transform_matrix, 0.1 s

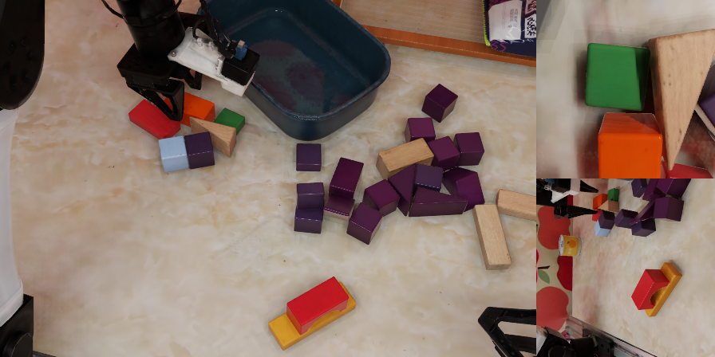R 109 -128 164, 51 73 -46, -4 -51 -86, 44. L 380 238 38, -4 -20 -98, -98 19 0, 47. Camera -128 10 699, 53 13 -84, 24 -97 0
right matrix: 0.859 -0.044 0.510 0.109 -0.457 -0.513 0.727 -0.128 0.230 -0.857 -0.461 0.164; gripper: 0.044
left matrix: -0.183 -0.982 -0.038 0.380 -0.961 0.187 -0.204 0.238 0.207 0.000 -0.978 0.038; gripper: 0.047

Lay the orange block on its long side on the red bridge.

left matrix: -0.188 -0.981 -0.040 0.377 -0.961 0.192 -0.200 0.235 0.204 0.001 -0.979 0.033; gripper: 0.048
